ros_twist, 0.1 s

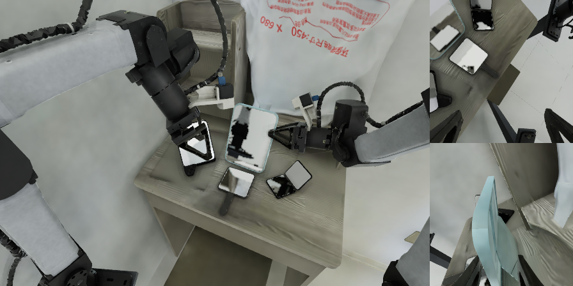R 388 -117 126, 34 92 -18, 82 -39 -43, 40. L 241 63 219, -17 -48 -86, -90 -28 33, 92. Camera -87 -4 555, 70 9 -71, 8 -100 -4

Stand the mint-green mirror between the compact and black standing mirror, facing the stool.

right_twist: {linear: {x: -0.057, y: -0.052, z: 0.070}, angular: {x: -0.29, y: 0.19, z: -0.53}}
right_gripper: {position: 0.044}
left_twist: {linear: {x: 0.000, y: 0.000, z: 0.000}, angular: {x: 0.00, y: 0.00, z: 0.00}}
left_gripper: {position: 0.093}
